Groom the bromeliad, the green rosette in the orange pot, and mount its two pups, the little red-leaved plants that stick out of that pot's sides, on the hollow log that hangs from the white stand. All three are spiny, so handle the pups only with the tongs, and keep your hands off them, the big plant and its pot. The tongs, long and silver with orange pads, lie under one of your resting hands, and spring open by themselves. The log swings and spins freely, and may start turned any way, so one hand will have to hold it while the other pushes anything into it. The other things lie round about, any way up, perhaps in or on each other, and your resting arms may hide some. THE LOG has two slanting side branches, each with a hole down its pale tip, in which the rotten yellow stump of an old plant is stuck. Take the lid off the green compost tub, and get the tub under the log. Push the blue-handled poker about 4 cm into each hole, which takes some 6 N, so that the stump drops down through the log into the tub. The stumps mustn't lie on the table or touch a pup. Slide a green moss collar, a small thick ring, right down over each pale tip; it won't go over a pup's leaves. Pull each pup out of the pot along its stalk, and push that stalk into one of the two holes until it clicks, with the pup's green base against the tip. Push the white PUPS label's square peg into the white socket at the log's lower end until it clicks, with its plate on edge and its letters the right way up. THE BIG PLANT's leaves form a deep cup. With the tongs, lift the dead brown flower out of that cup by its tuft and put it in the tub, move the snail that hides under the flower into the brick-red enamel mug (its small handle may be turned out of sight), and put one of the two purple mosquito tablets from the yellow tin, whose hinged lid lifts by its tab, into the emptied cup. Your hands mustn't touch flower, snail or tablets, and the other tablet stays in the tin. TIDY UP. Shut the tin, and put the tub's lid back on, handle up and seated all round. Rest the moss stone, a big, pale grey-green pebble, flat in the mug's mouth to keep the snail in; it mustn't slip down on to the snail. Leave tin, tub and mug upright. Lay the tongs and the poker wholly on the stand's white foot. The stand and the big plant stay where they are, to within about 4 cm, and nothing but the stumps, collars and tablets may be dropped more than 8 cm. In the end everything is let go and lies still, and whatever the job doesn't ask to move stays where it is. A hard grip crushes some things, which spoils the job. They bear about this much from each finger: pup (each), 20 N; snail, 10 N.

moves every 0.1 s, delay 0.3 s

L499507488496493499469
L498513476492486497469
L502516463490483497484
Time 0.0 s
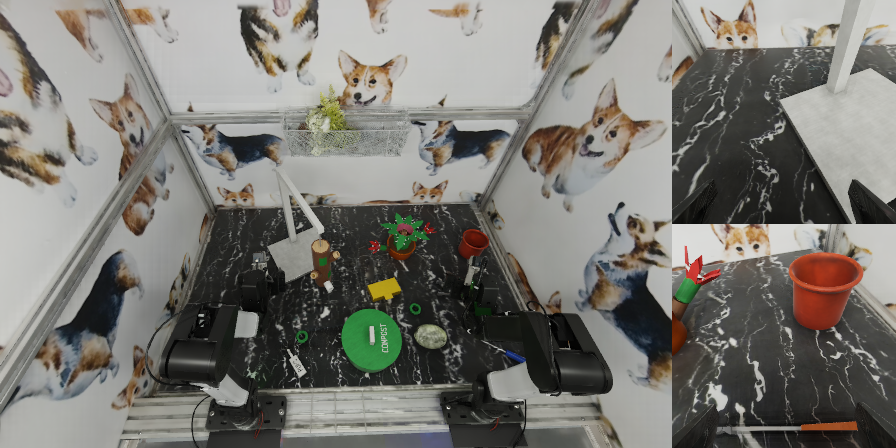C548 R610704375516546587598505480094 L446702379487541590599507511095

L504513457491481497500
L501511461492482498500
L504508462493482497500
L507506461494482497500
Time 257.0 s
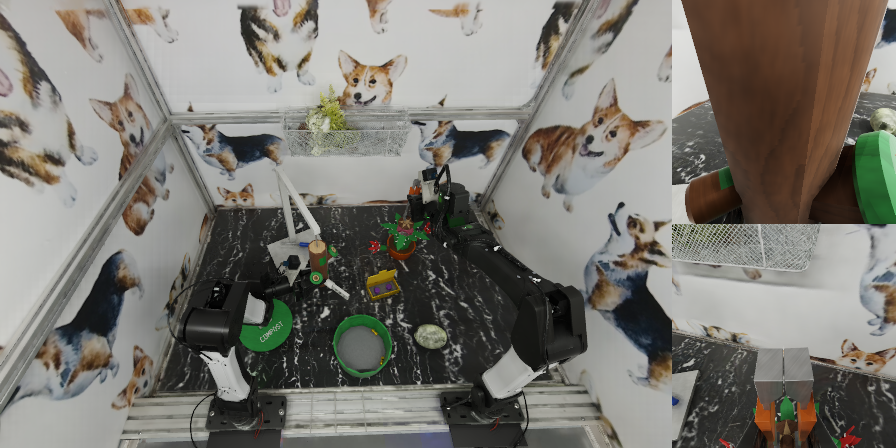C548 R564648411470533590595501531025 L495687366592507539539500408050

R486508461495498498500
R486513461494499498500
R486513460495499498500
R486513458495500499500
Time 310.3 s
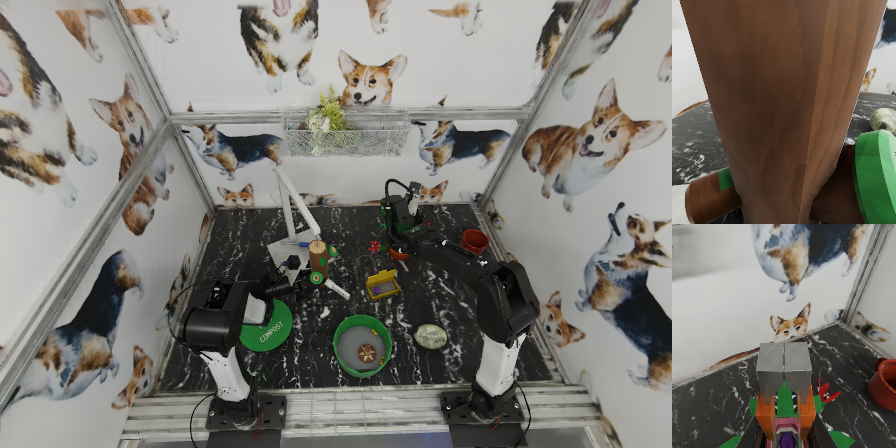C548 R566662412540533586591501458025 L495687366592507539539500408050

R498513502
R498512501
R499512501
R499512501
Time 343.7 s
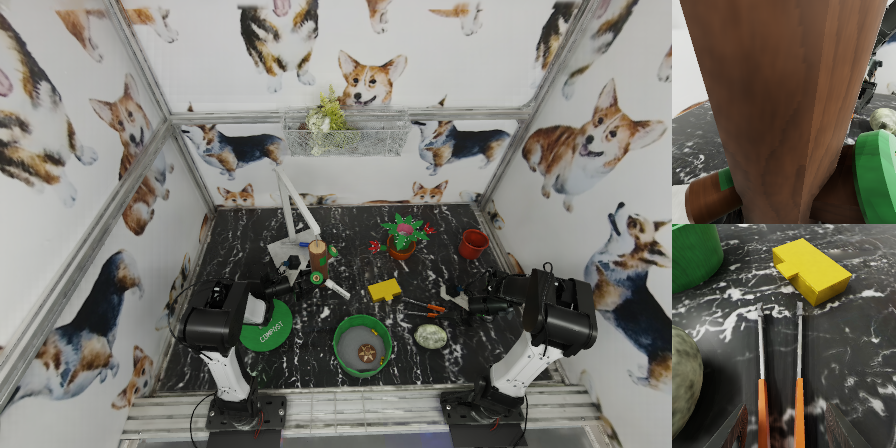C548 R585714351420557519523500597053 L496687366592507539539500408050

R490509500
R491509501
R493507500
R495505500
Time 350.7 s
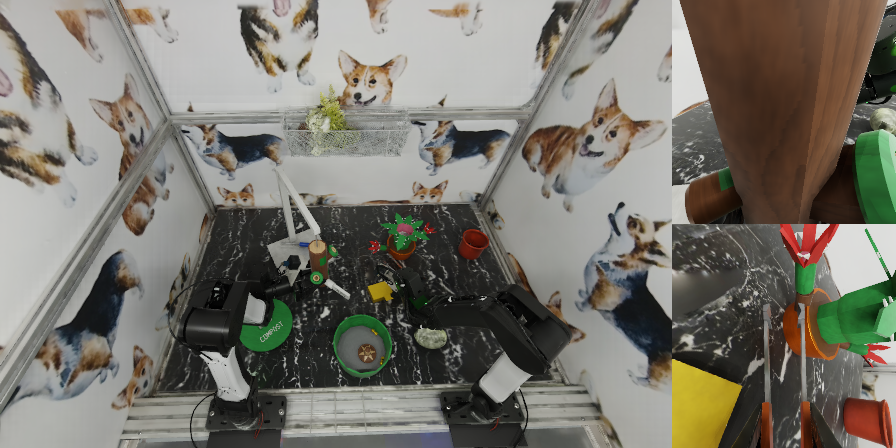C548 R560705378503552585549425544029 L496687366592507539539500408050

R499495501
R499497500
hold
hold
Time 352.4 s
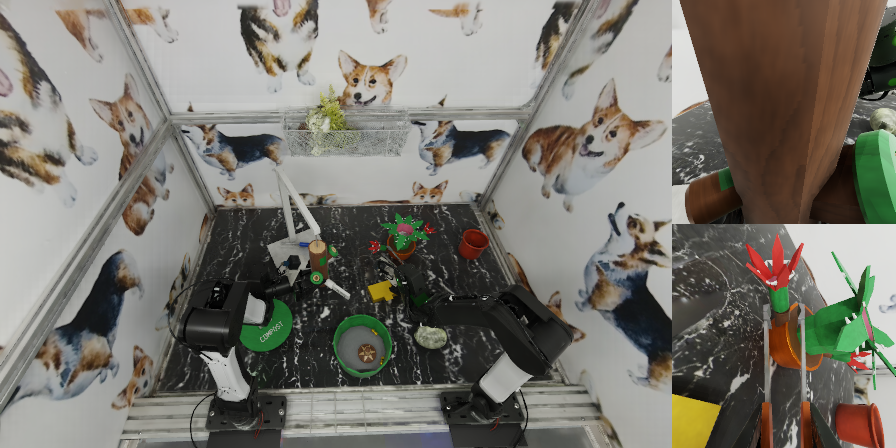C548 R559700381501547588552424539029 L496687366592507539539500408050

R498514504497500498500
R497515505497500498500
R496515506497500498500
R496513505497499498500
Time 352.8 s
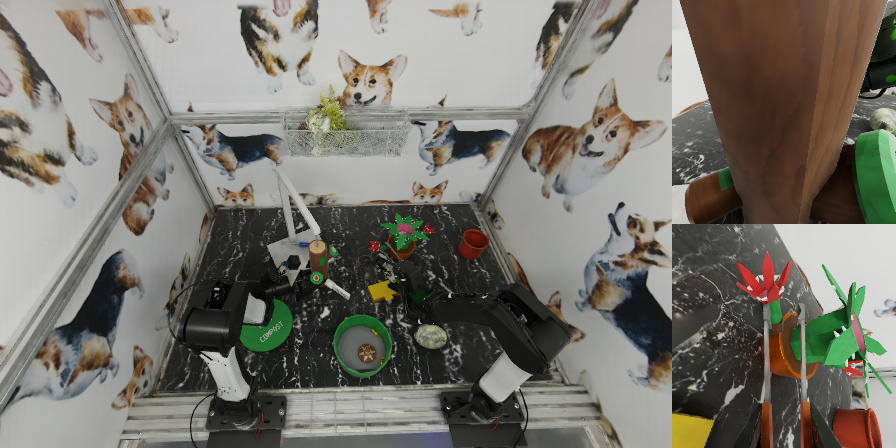C548 R557698383501545589553424538029 L496687366592507539539500408050

R495512506
R495512506
R495513506497499499500
R497513504497499499500
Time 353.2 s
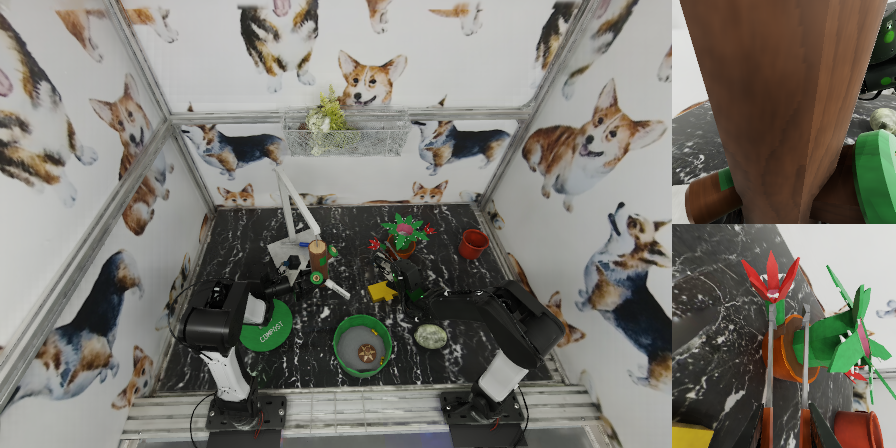C548 R556699385502546589553424538029 L496687366592507539539500408050

R498513501497499499500
R499513500497499499500
R498513500497499499500
R498513500497499499500
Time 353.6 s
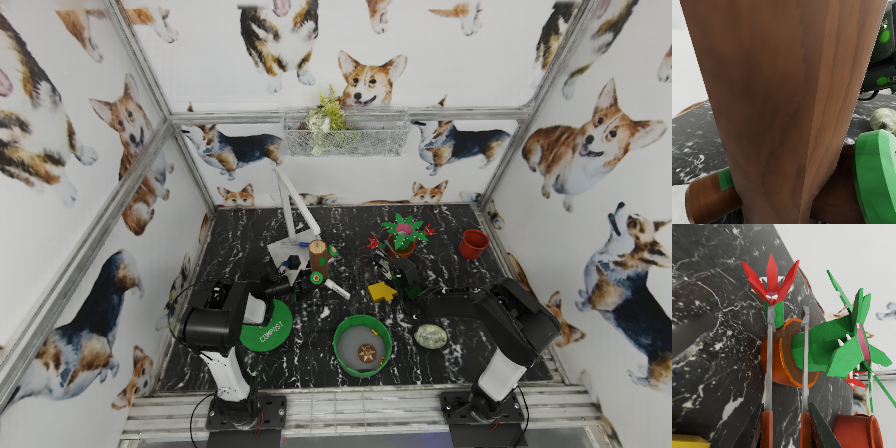C548 R555699386502545589553424538029 L496687366592507539539500408050

R498511500
R498507500
R500502501
R500499501
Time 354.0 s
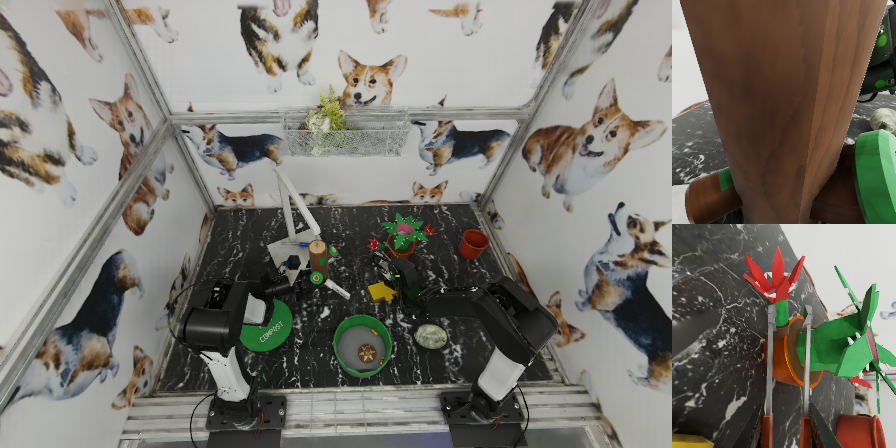C548 R555701386502547588552424539029 L496687366592507539539500408050

hold
hold
hold
hold
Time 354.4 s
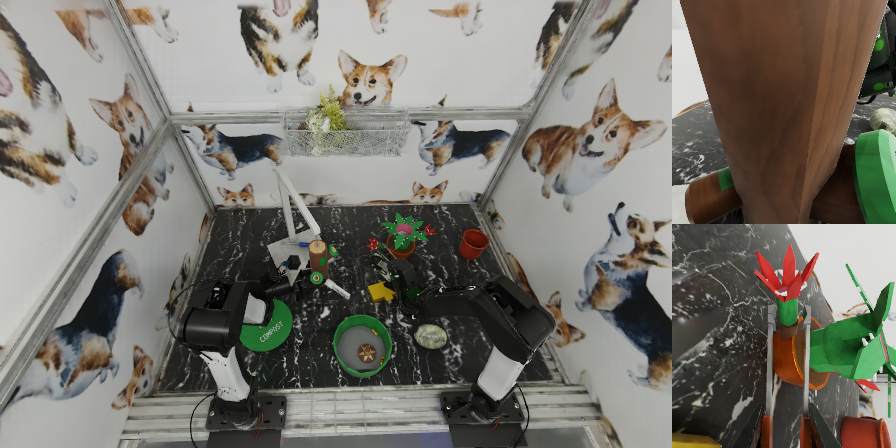C548 R555702386501548588552425541029 L496687366592507539539500408050

R501500502
R500500504
R500501506
R500501506
R500500504
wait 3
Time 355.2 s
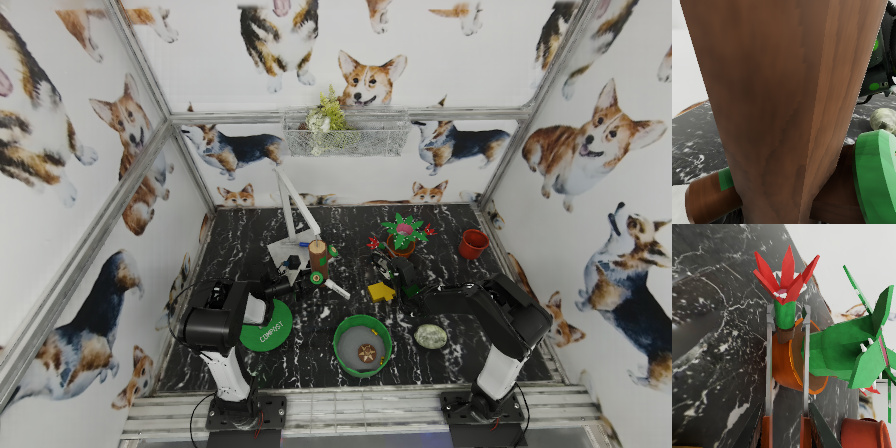C548 R555702388502548588552425540029 L496687366592507539539500408050

hold
hold
hold
hold
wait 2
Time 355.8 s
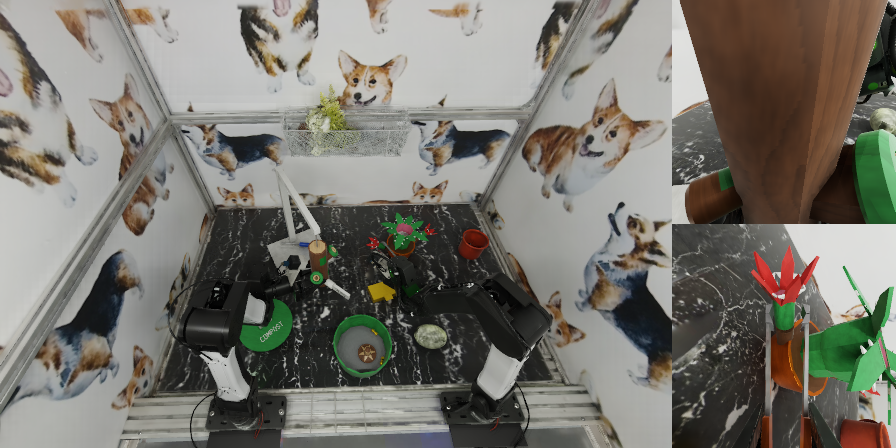C548 R555702388501548588552425540029 L496687366592507539539500408050

hold
R501504497499501499500
R502509495498502498500
R502508495496503498500
R503507496496505497500
R502504497495506497500
R500503497495507497500
R500505494494507497500
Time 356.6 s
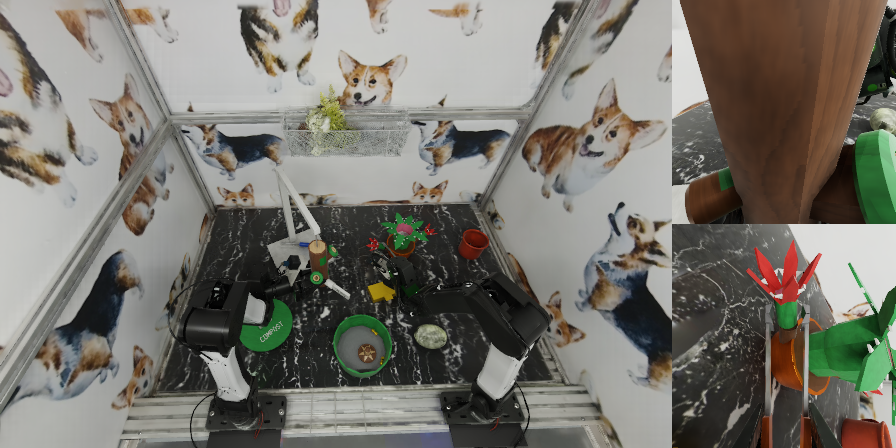C548 R555703388502549587552425541029 L496687366592507539539500408050

R500507493493507496500
R501507493493507496500
R501507494493507496500
R499505495494507496500
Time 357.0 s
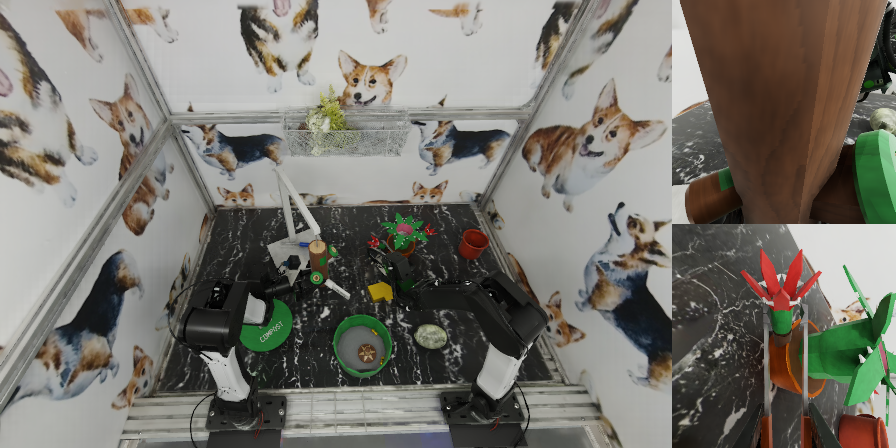C548 R554701390507550586553425540029 L496687366592507539539500408050

R498503496495506497500
R499504494496505497500
R502505493497503497500
R504506492498503497500
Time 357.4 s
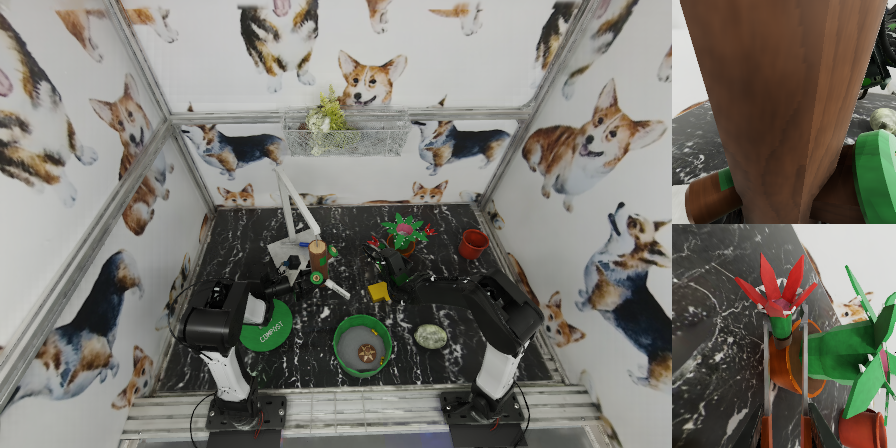C548 R553701391511554584554426540029 L496687366592507539539500408050

R503506493498502497500
R503506493498502497500
R503506493498502497500
R502505494498502498500
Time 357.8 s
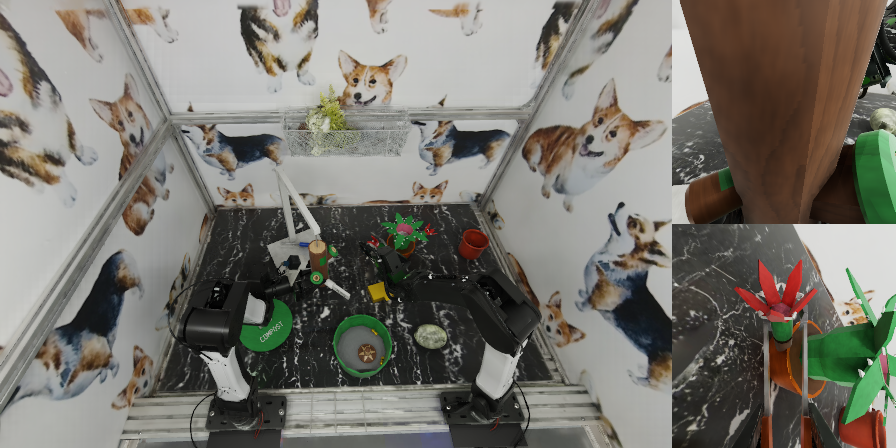C548 R552701391513555583555426540029 L496687366592507539539500408050

R502504496
R502503498
hold
hold
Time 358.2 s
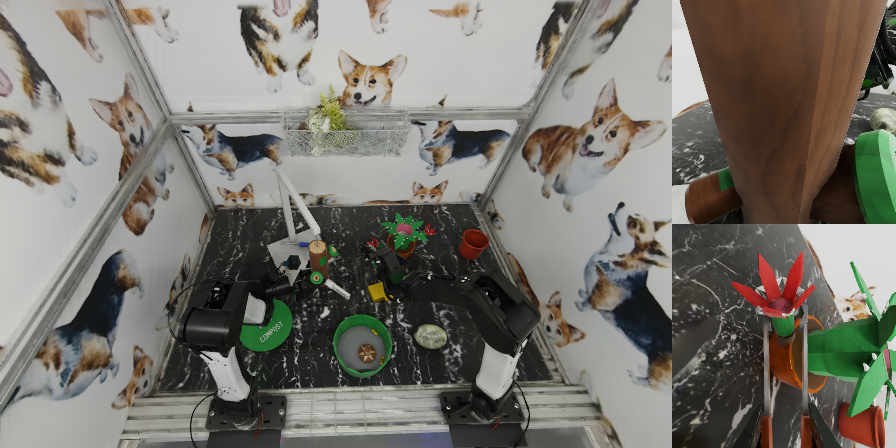C548 R552701390515555582554426540029 L496687366592507539539500408050

hold
hold
R500500500500499500493
R500500500500499500493
R500500500500499500486
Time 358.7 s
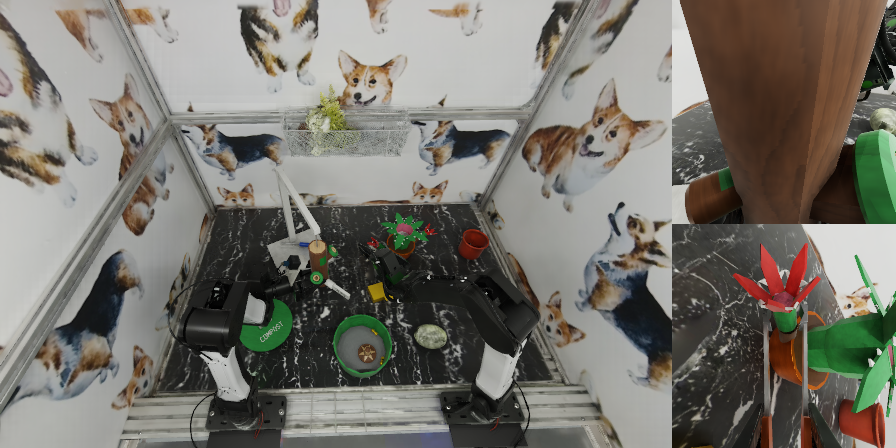C548 R553702389516556581554426540029 L496687366592507539539500408050

R499500500500499500486
R499500500500499500493
R499500500500499500493
R499500500500499500493
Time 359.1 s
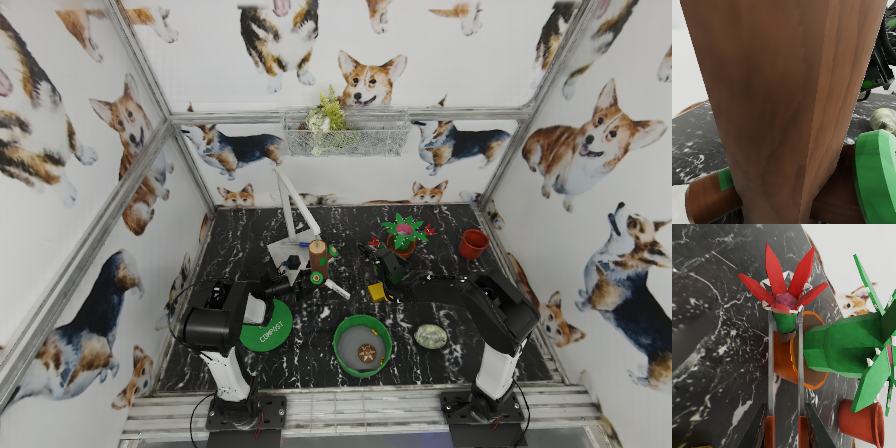C548 R553702389516556582554426540024 L496687366592507539539500408050

hold
hold
hold
R501499499
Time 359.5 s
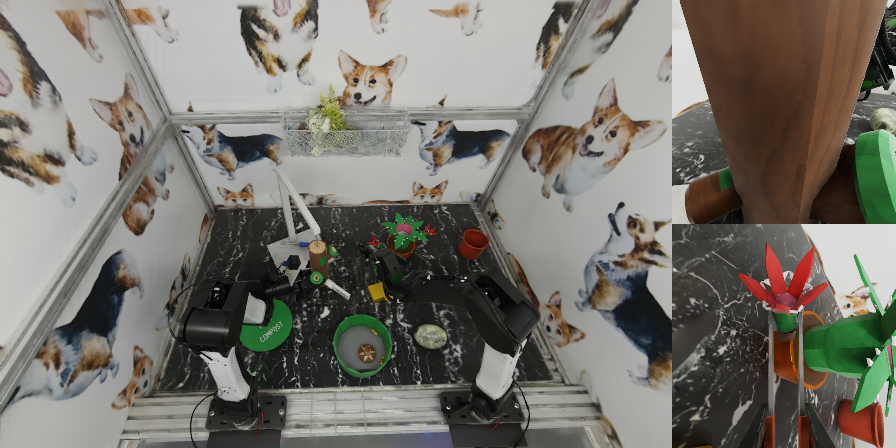C548 R553702389516555582554426540024 L496687366592507539539500408050

R503498499499501500490
R499495498
R495492496
R491489496
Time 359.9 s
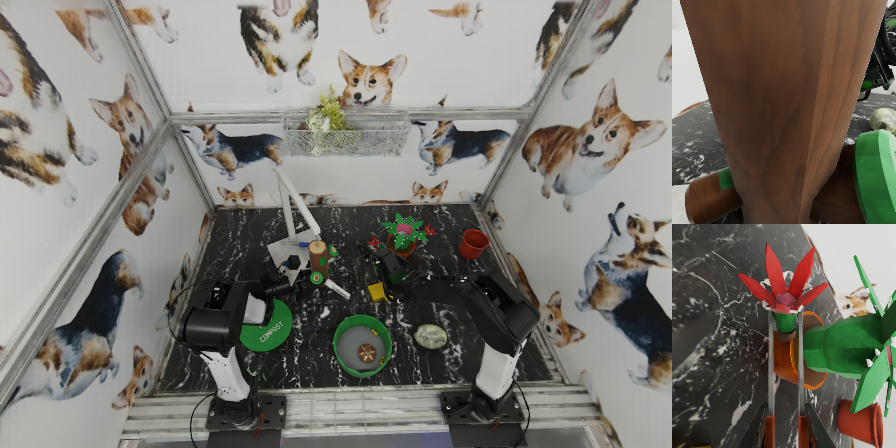C548 R553702389516555582553425540024 L496687366592507539539500408050

R487486495500500501490
R485485496
R484484496
R486486497
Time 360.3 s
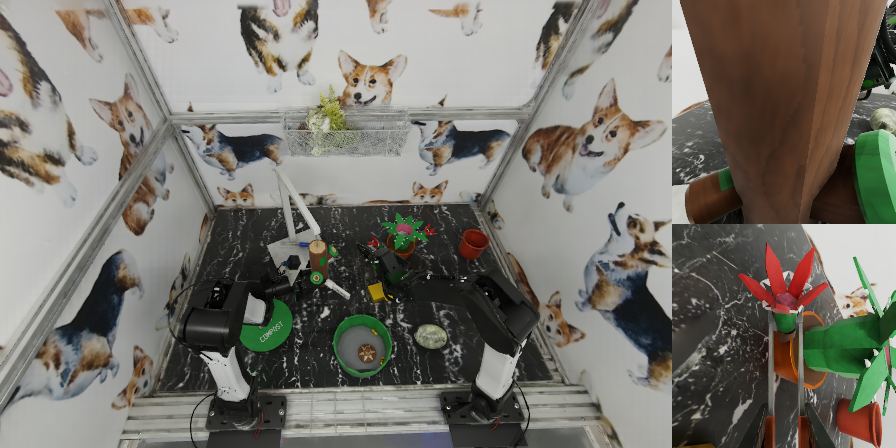C548 R552701389517556581553425540024 L496687366592507539539500408050

R489488498
R493492498
R495493498
R495493499
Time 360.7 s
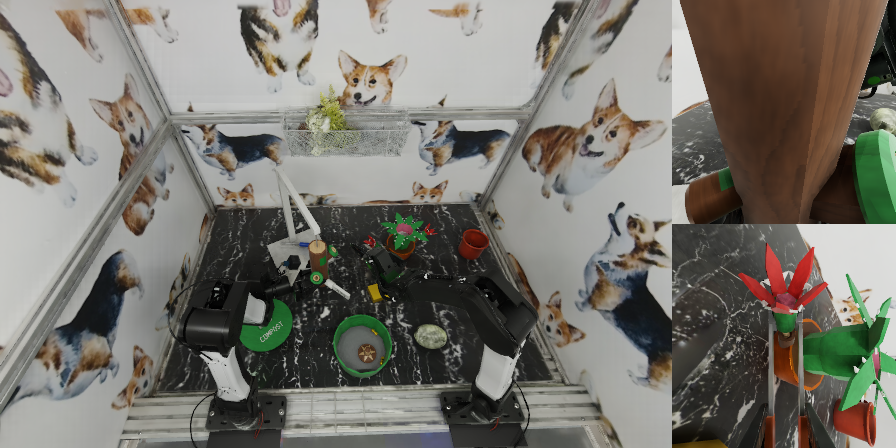C548 R549699388517555582552425540024 L496687366592507539539500408050

R495493498
R495493499
R496494499
R497495499
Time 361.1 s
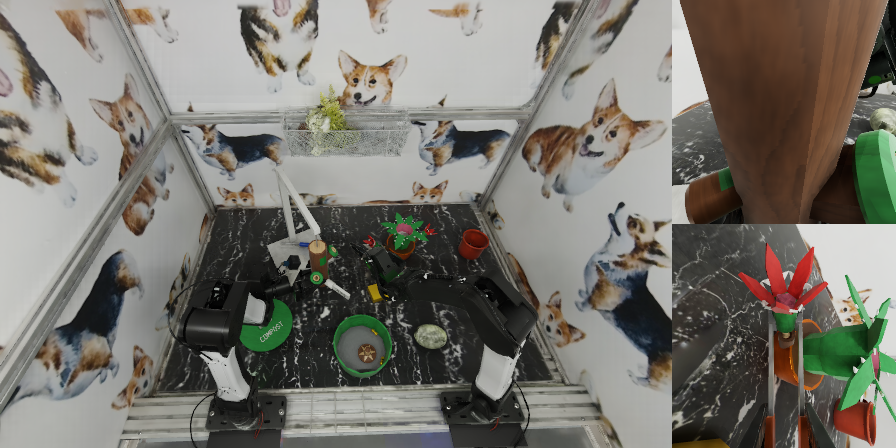C548 R549698388517556581553425540024 L496687366592507539539500408050

R498496500
R501496501
R503496502
R504495503
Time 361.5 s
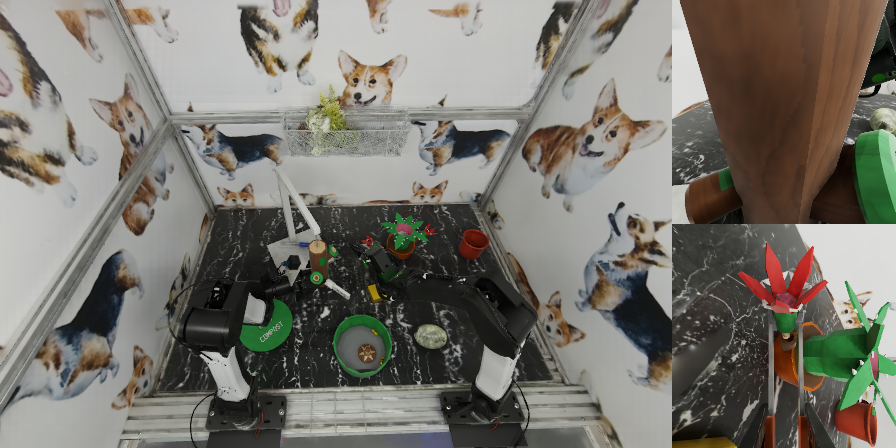C548 R547698388516556581553426541024 L496687366592507539539500408050

R503495503
R503496503
R503498502
R502498502
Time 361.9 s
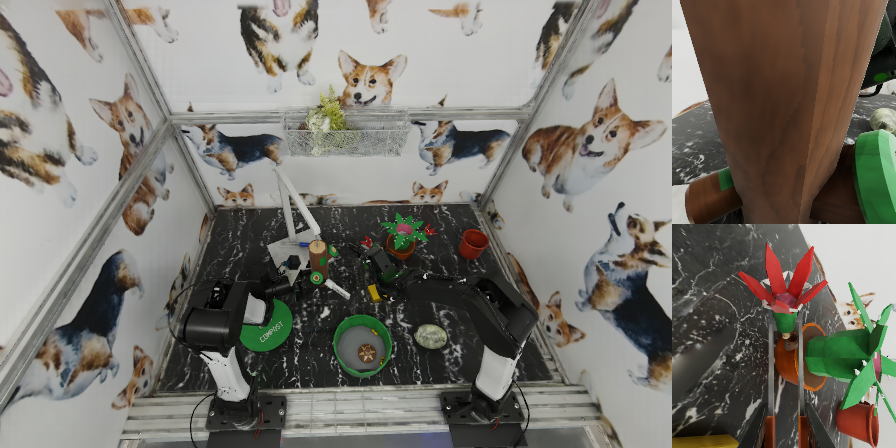C548 R547698387515557581553426542024 L496687366592507539539500408050

R502498502
R501498502
R501498502
R501498501
R501499501
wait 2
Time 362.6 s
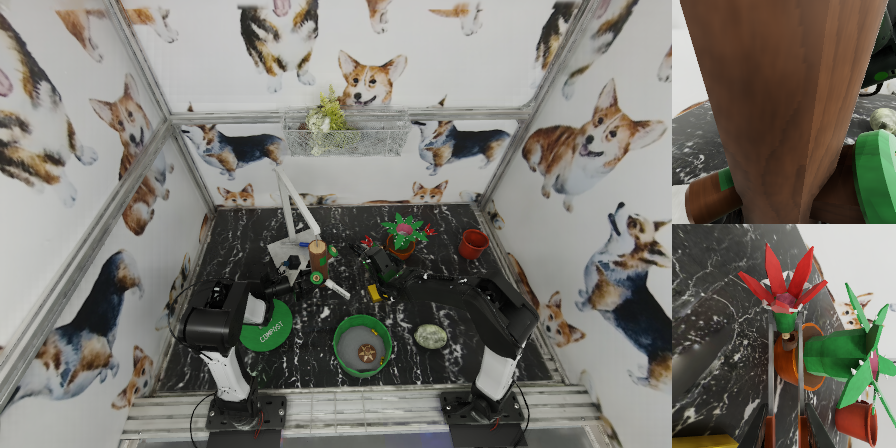C548 R547697387515556581553426541024 L496687366592507539539500408050

hold
hold
hold
R499498497499500499490
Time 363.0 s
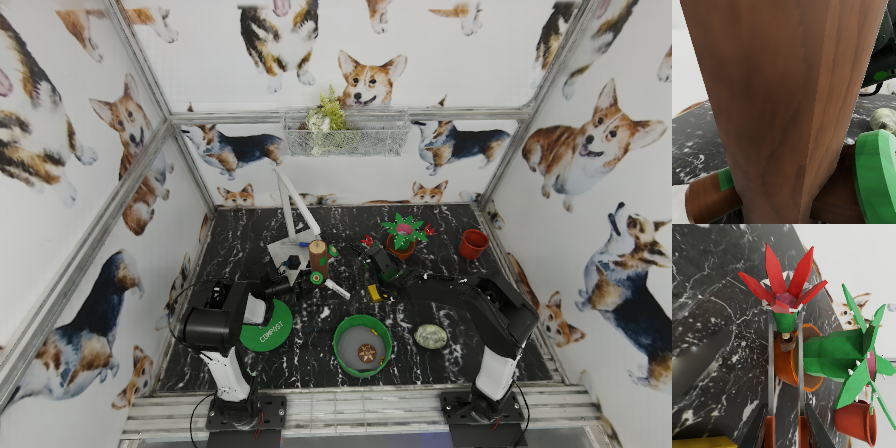C548 R547697388515556582553426541024 L496687366592507539539500408050

R497495493497500497490
R494486491497497497490
R491478489497494496490
R493477475494489494490
R496480464491484491490
R498491464490485491490
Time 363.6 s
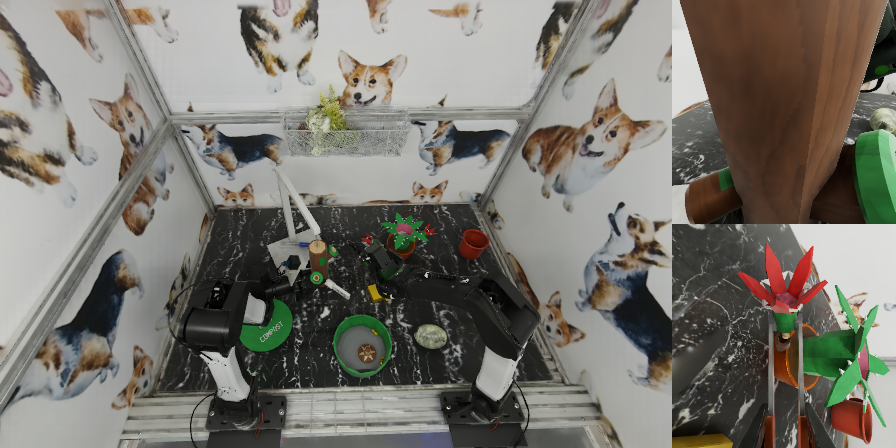C548 R547694388516556582553426540024 L496687366592507539539500408050

R501492454488481489490
R503494445486478486490
R501486438486474486490
R497477438488472487490
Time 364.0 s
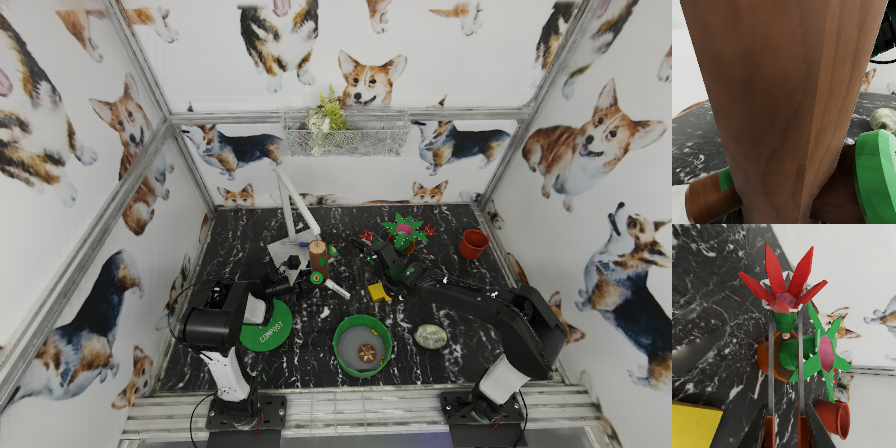C548 R546681381509555583548425544024 L496687366592507539539500408050

R493480443488470487490
R490485448487470486490
R485488455488469486490
R481487460489469488490
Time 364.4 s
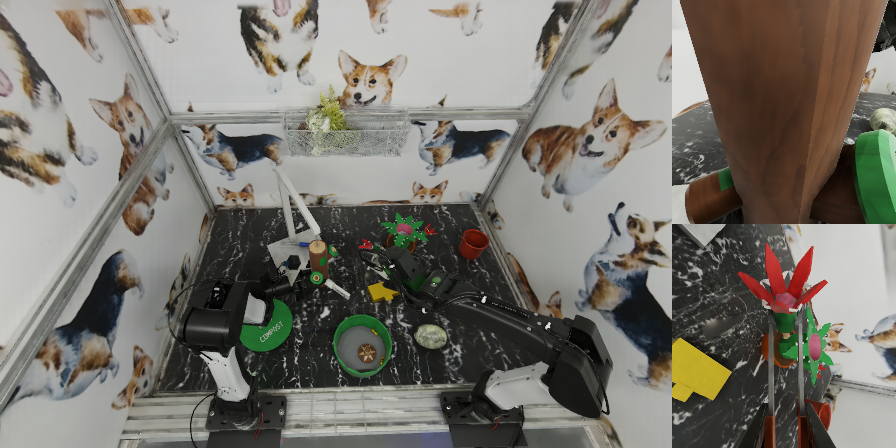C548 R546668365494558581533424556024 L496687366592507539539500408050

R479491463489468487490
R478494466489468487490
R475496469489468487490
R473497470490468488490
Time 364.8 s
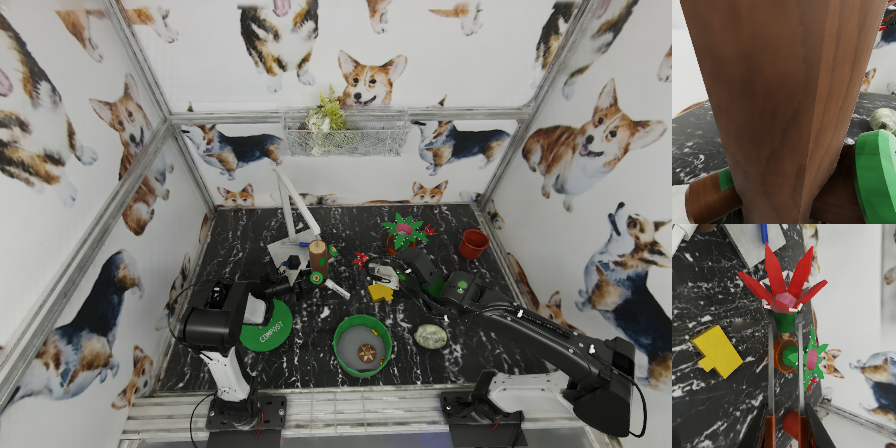C548 R542658354478563575512426566024 L496687366592507539539500408050

R467501473490468488490
R462506475489468488490
R456512480489468487490
R453514483490468488490
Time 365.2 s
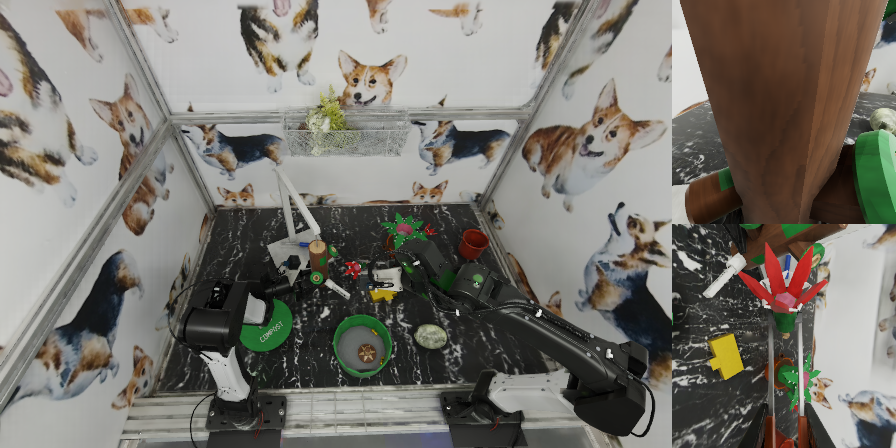C548 R536650348464567565490428568024 L496687366592507539539500408050

R450519486490470488490
R449521487490471488490
R459522487491476490490
R465522488492479491490
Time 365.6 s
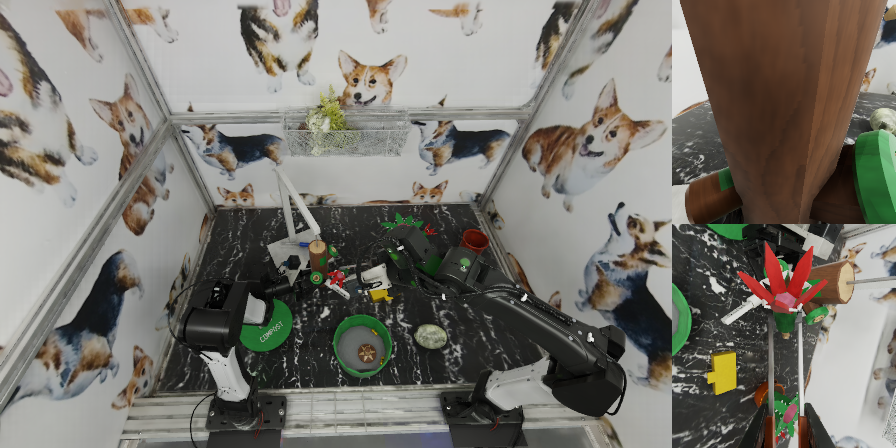C548 R524647346454572552468432566024 L496687366592507539539500408050

R470521488492481492490
R469518489492483493490
R477519488493486493490
R482522489493488493490
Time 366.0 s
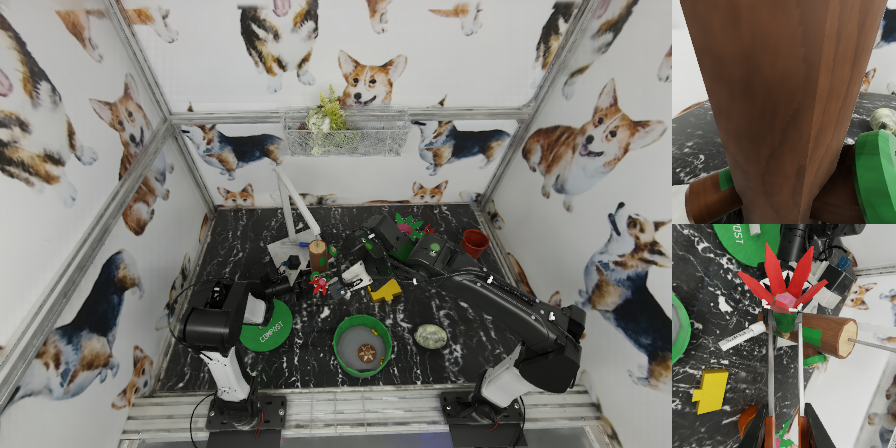C548 R513648346450577541452436561024 L496687366592507539539500408050

R486522491493489494490
R484520494493490495490
R487521494493491495490
R491523495493493495490
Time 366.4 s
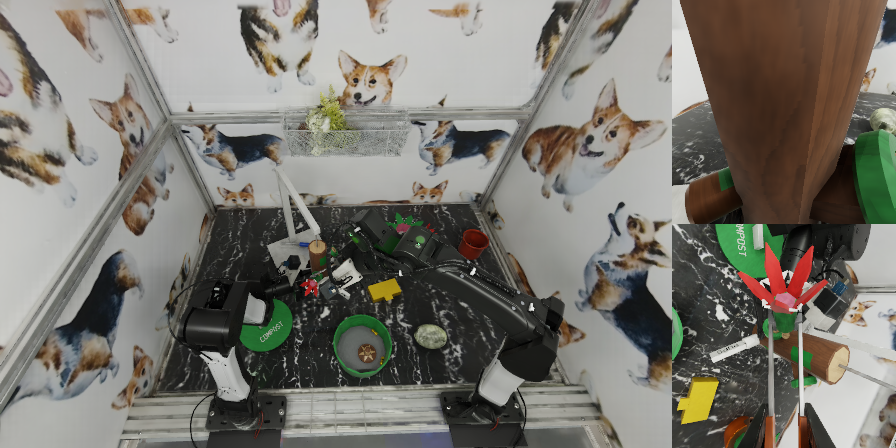C548 R507648347449578536446438557024 L496687366592507539539500408050

R495524495494494495490
R496525497494495495490
R496527499493495495490
R496528500493496495490
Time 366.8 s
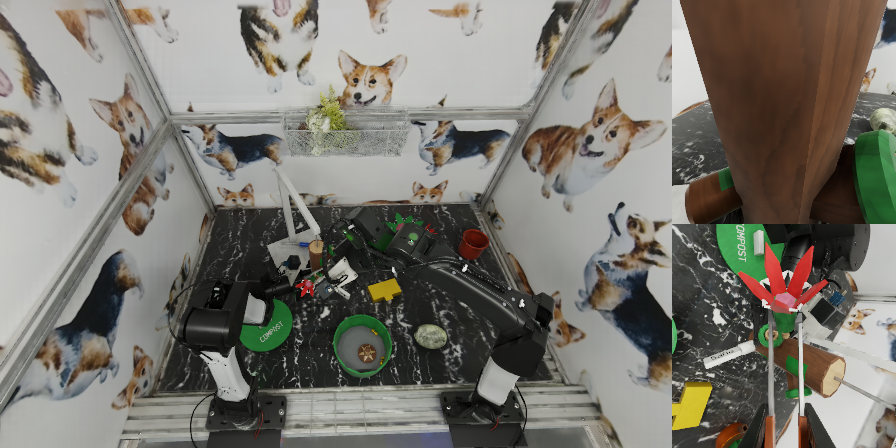C548 R504649347448578534443438555024 L496687366592507539539500408050

R495528498493495495490
R494527495493495495490
R494525494494495496490
R494525494494495496490
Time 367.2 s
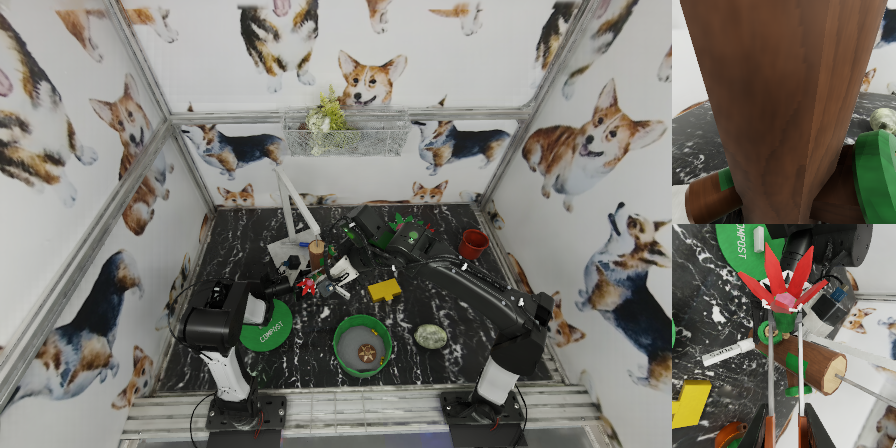C548 R505649349448578534443439555024 L496687366592507539539500408050

R494525494494495496490
R494523494494495496490
R495521495494496496490
R497516496495498497490
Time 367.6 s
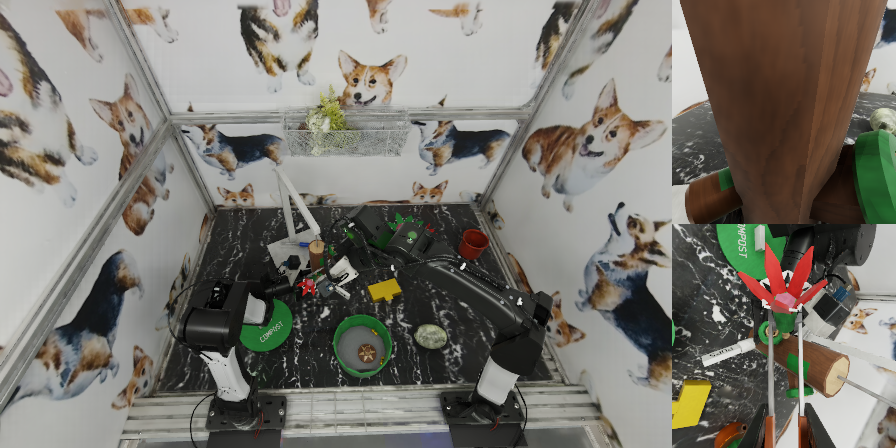C548 R504650349448579533443439555024 L496687366592507539539500408050

R499508496497499498490
R501502497
R502500498
R502500499
